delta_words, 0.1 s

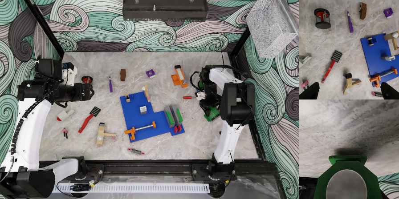R 335 837 379, 26 86 -43, 87 -1 50, 58. L -279 636 371, 18 87 46, 98 -21 0, 94. Camera 890, 1 88 48, 100 -1 0

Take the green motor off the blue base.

R left 2 down 4 away 1 tipaway 0 close 41 L tipaway 0
